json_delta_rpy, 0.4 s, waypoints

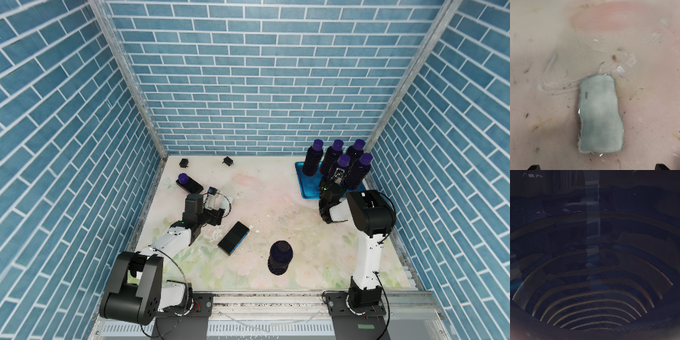R 509 -341 83, 88 -46 -13, -46 -89 1, 73. L 343 222 87, 71 -30 -63, -38 -92 1, 71. Camera -115 70 882, 65 -2 -76, -1 -100 2

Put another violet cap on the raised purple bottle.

{"right": {"position": {"x": 0.0, "y": -2.3, "z": -2.2}, "rotation": {"roll": 0.0, "pitch": 0.2, "yaw": -0.6}, "grip": 0.35}, "left": {"position": {"x": 0.7, "y": 0.3, "z": 3.3}, "rotation": {"roll": 0.1, "pitch": -0.7, "yaw": -0.1}}}
